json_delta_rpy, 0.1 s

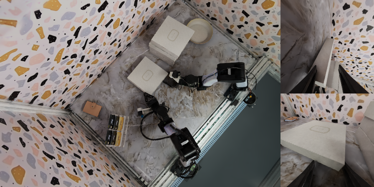R 411 -59 22, 89 33 -30, 35 -94 1, 66. L 438 126 59, 92 -27 -29, 30 1 95, 53. Camera 367 282 1164, 10 -13 -99, -79 -62 0

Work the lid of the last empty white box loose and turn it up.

{"left": {"position": {"x": 2.9, "y": 1.1, "z": -0.1}, "rotation": {"roll": 1.2, "pitch": -0.2, "yaw": -0.2}, "grip": 0.14}}
